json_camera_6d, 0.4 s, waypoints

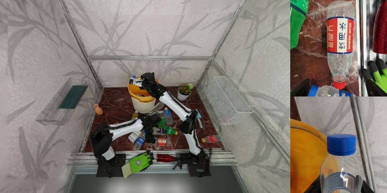R -29 -138 796, -36 -49 79, 22 -87 -44, 46. L 62 305 769, 32 69 65, -5 70 -72, 81. Camera 888, 1 -64 -77
{"right": {"position": [-0.029, -0.138, 0.796], "rotation": [-0.907, -0.015, -0.420, 0.219, -0.870, -0.441], "gripper": 0.046}, "left": {"position": [0.062, 0.305, 0.769], "rotation": [0.946, -0.195, -0.258, -0.053, 0.695, -0.717], "gripper": 0.081}}

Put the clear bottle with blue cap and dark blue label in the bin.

{"right": {"position": [-0.028, -0.138, 0.796], "rotation": [-0.909, -0.019, -0.417, 0.221, -0.869, -0.442], "gripper": 0.041}, "left": {"position": [0.062, 0.305, 0.769], "rotation": [0.946, -0.195, -0.259, -0.053, 0.696, -0.716], "gripper": 0.081}}
